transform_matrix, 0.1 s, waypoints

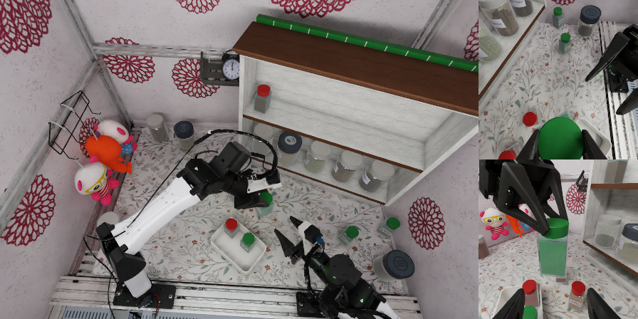R 173 -136 265, 75 66 -4, 66 -75 0, 58. L 239 -69 308, 3 -73 -68, -100 -5 0, 41. Camera -91 -3 982, 57 2 -82, 5 -100 1
right matrix: 0.033 0.662 0.749 0.173 0.023 -0.750 0.661 -0.136 0.999 -0.005 -0.040 0.265; gripper: 0.058
left matrix: 0.031 -0.999 0.034 0.239 -0.678 -0.046 -0.734 -0.069 0.734 -0.001 -0.679 0.308; gripper: 0.041

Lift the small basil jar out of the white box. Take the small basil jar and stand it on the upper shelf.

right matrix: 0.038 0.658 0.752 0.176 0.026 -0.753 0.657 -0.131 0.999 -0.005 -0.046 0.263; gripper: 0.074
left matrix: 0.031 -0.999 0.037 0.239 -0.679 -0.048 -0.733 -0.070 0.734 -0.003 -0.680 0.308; gripper: 0.028
